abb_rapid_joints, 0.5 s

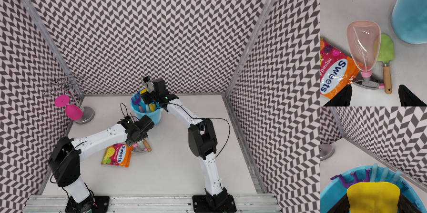R joints 29 127 114 -15 -11 -5, 547 37 228, 66 59 -46, 66 -75 -1, 67. L joints -46 100 78 -54 -26 -72, 306 88 126, 44 14 -89, 45 -89 8, 70. Camera -107 -58 881, 64 1 -77, 0 -100 -1
T_ROB_R: MoveAbsJ [28.9,126.7,114.3,-15.2,-10.8,-5.4], vmax, fine, tool0;
T_ROB_R: g_MoveTo 66.9;
T_ROB_L: MoveAbsJ [-46.1,99.9,77.6,-54.3,-25.5,-71.6], vmax, fine, tool0;
T_ROB_L: g_MoveTo 69.7;

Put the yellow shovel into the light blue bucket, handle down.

T_ROB_R: MoveAbsJ [29.5,129.5,110.4,-5.8,-10.7,-5.3], vmax, fine, tool0;
T_ROB_R: g_MoveTo 56.2;
T_ROB_L: MoveAbsJ [-46.7,103.1,79.0,-60.1,-24.0,-76.2], vmax, fine, tool0;
T_ROB_L: g_MoveTo 70.1;
